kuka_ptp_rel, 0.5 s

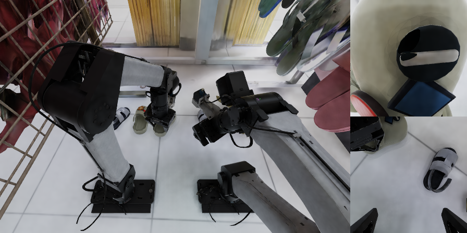R joints 12 43 38 -59 -10 -20, 171 -103 124, 39 26 -89, 57 -82 1, 87. L joints -25 97 59 -58 -1 -1, 234 62 38, -8 5 -100, -41 -91 -1, 50. Camera -113 -1 561, 61 1 -79, 0 -100 -1

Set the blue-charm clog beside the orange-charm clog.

R: GRIP(87.7)
L: PTP_REL {A1 0.50, A2 4.17, A3 0.77, A4 3.44, A5 0.78, A6 -10.04}
L: GRIP(30.0)
